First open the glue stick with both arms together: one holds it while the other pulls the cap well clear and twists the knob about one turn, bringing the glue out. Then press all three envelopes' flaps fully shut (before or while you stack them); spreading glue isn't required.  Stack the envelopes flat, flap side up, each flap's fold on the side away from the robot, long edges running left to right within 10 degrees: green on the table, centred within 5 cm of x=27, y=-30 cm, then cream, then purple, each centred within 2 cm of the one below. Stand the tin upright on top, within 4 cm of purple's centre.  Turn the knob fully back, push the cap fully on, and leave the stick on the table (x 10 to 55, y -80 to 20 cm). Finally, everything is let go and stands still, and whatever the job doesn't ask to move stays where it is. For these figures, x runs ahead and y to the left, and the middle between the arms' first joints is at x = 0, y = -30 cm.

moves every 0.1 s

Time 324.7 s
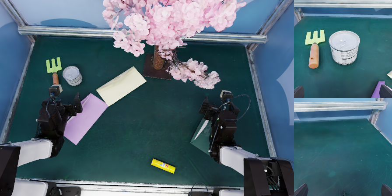C565 R576688335526533591596497473095 L417689340493535593600502507095

L511493493497506504500
L523487486493512508500
L534484480491517511493
L538490476489520513493
L539505474485520515492
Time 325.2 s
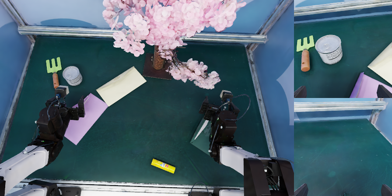C565 R576688335526533591596497473095 L427683334505538592599511490087

L539511474483520516500
L526509482487514512500
L525505482489514512500
L528503480490515512500
L524499484493512510500
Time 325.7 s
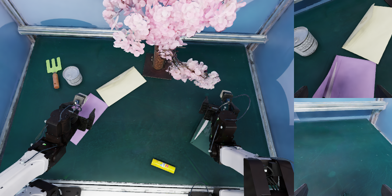C565 R576688335526533591596497473095 L440686324518554583591523466084

L525496484493513510493
L526498482492513512493
L520497486494510510500
L523496484493512511500
L523497482492512512500
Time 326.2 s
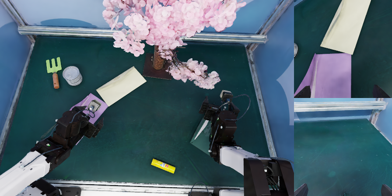C565 R576688335526533591596497473095 L450687317525563573580529448078

L519495486494510510500
L522497483493512510492
L523501481492512512492
L519500485493510510500
L522500484493512511500
